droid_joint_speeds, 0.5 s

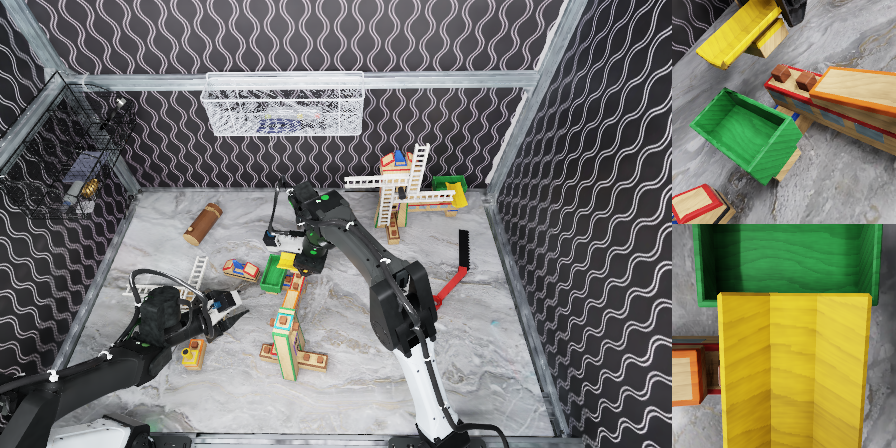R joints 32 128 121 -72 -10 -46, 391 -23 123, 5 26 -96, 98 -19 0, 43. L joints -10 73 19 26 30 40, 293 129 111, 59 -69 -41, -80 -47 -37, 46. Camera -101 -108 914, 62 1 -79, 1 -100 -1

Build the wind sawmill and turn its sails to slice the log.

[0.00, 0.01, 0.02, -0.01, 0.00, 0.00, 1.00, 0.00, 0.00, 0.00, 0.00, 0.00, 0.00, 0.52]
